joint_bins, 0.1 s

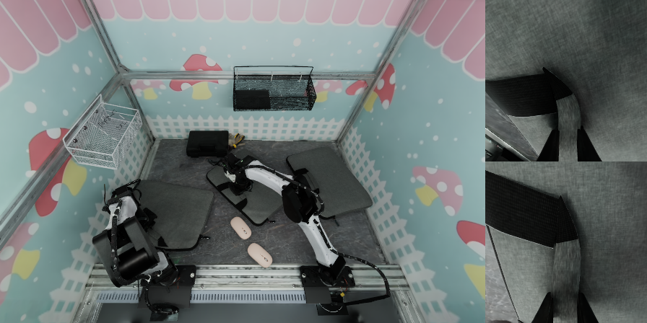R joints 44 136 117 -63 0 5, 355 40 44, 10 9 -99, 63 -77 0, 18. L joints 34 78 44 -56 0 -22, 163 417 52, 0 0 -100, 84 -54 0, 16. Camera -141 42 896, 63 -2 -78, 0 -100 2

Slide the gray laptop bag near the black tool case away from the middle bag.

128 129 129 128 128 128 0 128 127 128 128 128 128 0
